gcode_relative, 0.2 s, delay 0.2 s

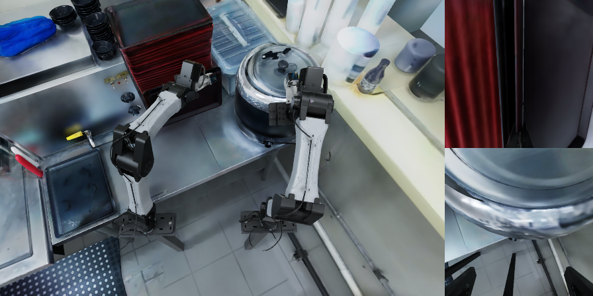R 274 -269 324, 50 1 -87, 3 -100 0, 95. L 511 77 222, 78 13 -61, -57 -24 -78, 2. Camera -188 -48 992, 46 -1 -89, -3 -100 0

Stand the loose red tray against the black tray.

T2 G91 G1 X-0.5 Y-0.1 Z0.2 A-0.2 B0.0 C-0.1 S20.8
